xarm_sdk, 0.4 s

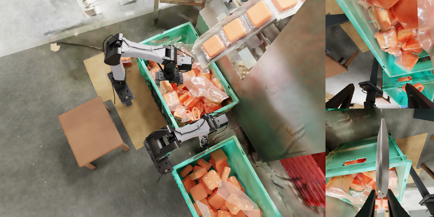R 250 -193 413, 2 30 -96, -98 21 4, 22. L 219 56 474, -14 -18 -97, 89 -46 -4, 91. Camera -36 -352 1662, 13 25 -96, 88 -48 0
right.set_servo_cartesian([249.9, -193.0, 412.6, 177.5, 17.1, -103.1])
right.set_gripper_position(201)
left.set_servo_cartesian([218.7, 56.4, 474.1, -177.7, 12.8, 63.4])
left.set_gripper_position(845)

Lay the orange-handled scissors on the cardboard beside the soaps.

right.set_servo_cartesian([255.6, -190.3, 421.4, 179.9, 18.1, -107.0])
right.set_gripper_position(0)
left.set_servo_cartesian([244.7, -10.8, 476.9, -179.5, 15.0, 64.6])
left.set_gripper_position(850)
